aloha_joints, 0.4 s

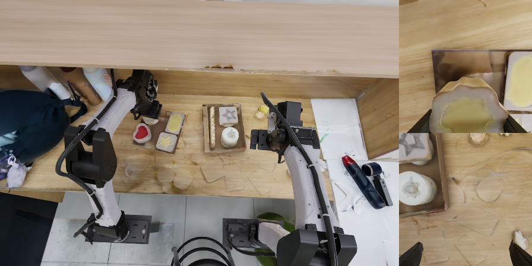R joints -5 79 67 -58 0 -2, 303 -266 163, 34 -1 -94, -3 -100 0, 91. L joints -8 119 96 -54 1 4, 449 180 81, 23 -4 -97, -21 -98 -1, 68. Camera 20 -33 852, 41 1 -91, 3 -100 1
[-0.135, 2.084, 1.682, -0.943, 0.021, 0.075, 0.74, -0.081, 1.387, 1.163, -1.009, -0.006, -0.040, 1.00]

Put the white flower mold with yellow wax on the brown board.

[-0.105, 2.128, 1.747, -0.932, 0.034, 0.110, 0.61, -0.081, 1.387, 1.163, -1.009, -0.006, -0.040, 1.00]
